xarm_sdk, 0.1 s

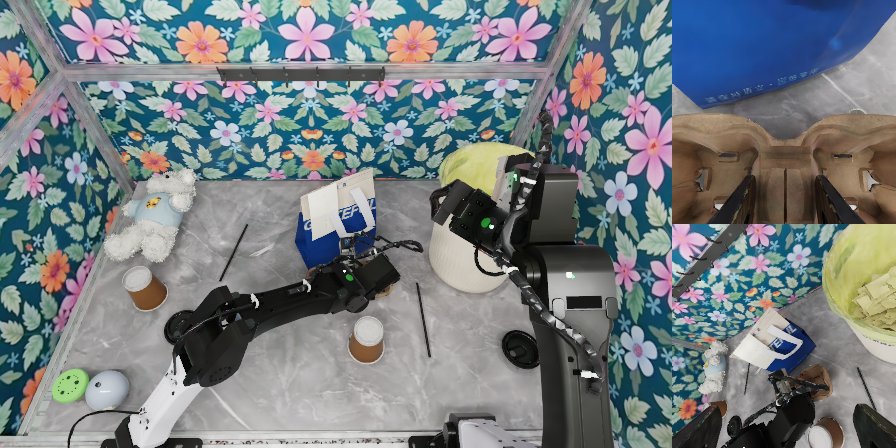R 293 -261 417, 81 23 -54, -13 -82 -55, 91. L 363 -97 68, 65 2 -76, 9 -99 5, 42. Camera -113 -57 895, 62 -1 -78, -1 -100 0
right.set_servo_cartesian([292.7, -261.1, 417.2, -134.2, -39.7, -42.1])
right.set_gripper_position(850)
left.set_servo_cartesian([363.1, -96.9, 67.6, 176.4, -40.1, 7.5])
left.set_gripper_position(398)

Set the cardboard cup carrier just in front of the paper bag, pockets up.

right.set_servo_cartesian([292.7, -261.1, 417.3, -134.2, -39.8, -42.0])
left.set_servo_cartesian([363.2, -88.5, 51.8, 180.1, -40.6, 6.2])
left.set_gripper_position(370)
